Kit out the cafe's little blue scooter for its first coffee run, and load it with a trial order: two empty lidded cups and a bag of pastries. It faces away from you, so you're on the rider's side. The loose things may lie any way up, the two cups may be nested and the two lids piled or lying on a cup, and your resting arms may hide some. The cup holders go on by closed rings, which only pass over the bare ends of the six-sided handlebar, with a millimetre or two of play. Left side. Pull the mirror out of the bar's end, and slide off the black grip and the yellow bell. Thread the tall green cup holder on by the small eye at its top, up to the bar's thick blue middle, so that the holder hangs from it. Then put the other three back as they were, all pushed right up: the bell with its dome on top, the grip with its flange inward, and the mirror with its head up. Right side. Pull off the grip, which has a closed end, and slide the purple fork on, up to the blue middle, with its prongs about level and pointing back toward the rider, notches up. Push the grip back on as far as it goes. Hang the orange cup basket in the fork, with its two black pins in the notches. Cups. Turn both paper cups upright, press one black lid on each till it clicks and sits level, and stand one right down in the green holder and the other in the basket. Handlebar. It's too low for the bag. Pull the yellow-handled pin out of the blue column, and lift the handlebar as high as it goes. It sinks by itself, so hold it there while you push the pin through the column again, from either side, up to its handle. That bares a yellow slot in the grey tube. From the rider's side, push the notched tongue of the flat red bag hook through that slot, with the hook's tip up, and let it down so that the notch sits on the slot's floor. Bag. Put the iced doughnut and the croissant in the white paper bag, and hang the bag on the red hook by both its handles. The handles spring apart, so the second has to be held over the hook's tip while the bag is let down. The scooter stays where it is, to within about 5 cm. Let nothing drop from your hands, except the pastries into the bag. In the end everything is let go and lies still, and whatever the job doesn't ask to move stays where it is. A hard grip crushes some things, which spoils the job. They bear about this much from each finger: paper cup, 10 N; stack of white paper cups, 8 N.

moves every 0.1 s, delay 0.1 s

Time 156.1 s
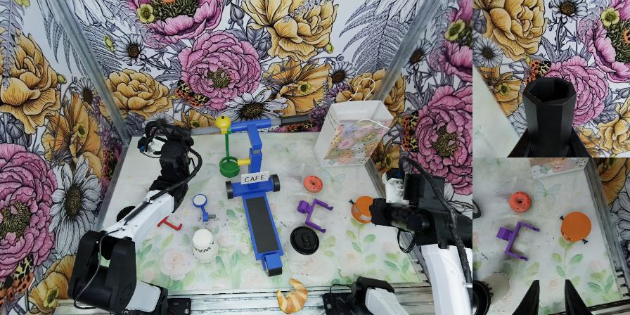C551 R606663332509580559599500485026 L455645394480503598536407510032

L506492502
L507492502
L506491502
L506492501
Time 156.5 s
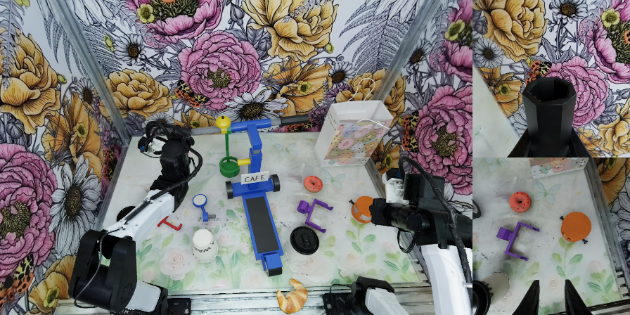C551 R606663332509580559599500485026 L455644394479502598536407510032

L504494500
L500496500
L499497500
L499497500
L499497500
L500497500
L499497500
L499498500
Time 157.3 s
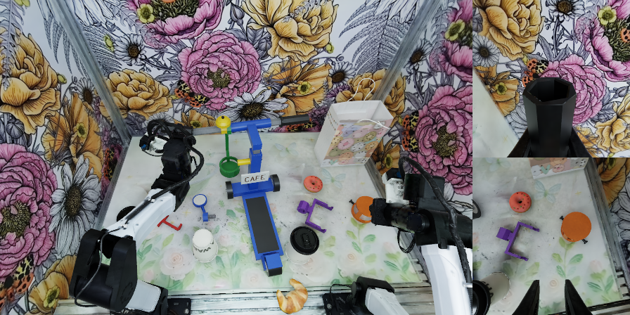C551 R606663332509580559599500485026 L456643395480502598537407509032

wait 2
L501502499
L501504499
L501507499500501498490
L500510500500501496490
L500514500499500495490
L500518500498500495490
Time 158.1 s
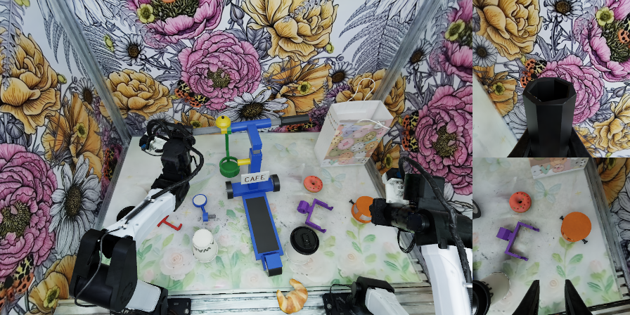C551 R606663332509580559599500485026 L456642395481501598535407508032

L500517500498501496490
L499517500498500497490
L500517500498500498490
L501516500498501498490
